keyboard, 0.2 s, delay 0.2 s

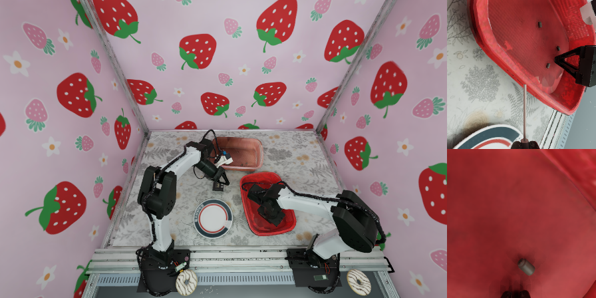R 212 848 277, 14 99 1, 71 -9 -70, 6. L 13 745 407, 71 64 -29, 45 -73 -51, 4. Camera 878, 0 77 63, 100 0 0

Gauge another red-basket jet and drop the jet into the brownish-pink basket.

R> a3 r19 w3 i1 x4 L> x4
